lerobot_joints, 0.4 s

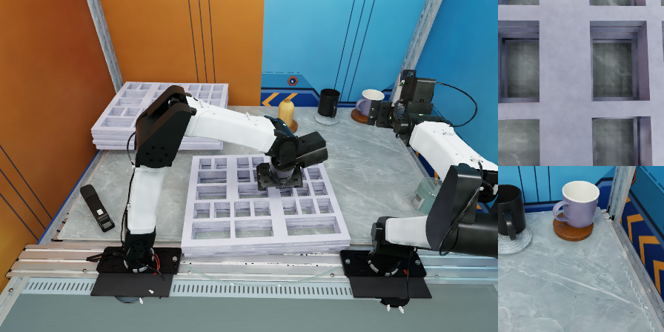R joints -8 55 43 -12 6 0, 334 -369 241, 89 -23 -39, -23 -97 4, 93. L joints -72 109 83 -53 -27 -74, 198 -47 88, 48 -2 -87, 7 -100 6, 70. Camera -385 33 676, 74 0 -67, 1 -100 1
{"right_j1.pos": -7.8, "right_j2.pos": 54.7, "right_j3.pos": 42.8, "right_j4.pos": -11.5, "right_j5.pos": 6.3, "right_j6.pos": 0.0, "right_grip.pos": 100, "left_j1.pos": -71.6, "left_j2.pos": 108.7, "left_j3.pos": 83.1, "left_j4.pos": -53.0, "left_j5.pos": -26.9, "left_j6.pos": -73.5, "left_grip.pos": 76}

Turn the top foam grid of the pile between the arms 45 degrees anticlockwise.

{"right_j1.pos": -7.8, "right_j2.pos": 54.7, "right_j3.pos": 42.8, "right_j4.pos": -11.5, "right_j5.pos": 6.3, "right_j6.pos": 0.0, "right_grip.pos": 100, "left_j1.pos": -72.1, "left_j2.pos": 112.3, "left_j3.pos": 81.1, "left_j4.pos": -51.5, "left_j5.pos": -28.8, "left_j6.pos": -74.8, "left_grip.pos": 65}
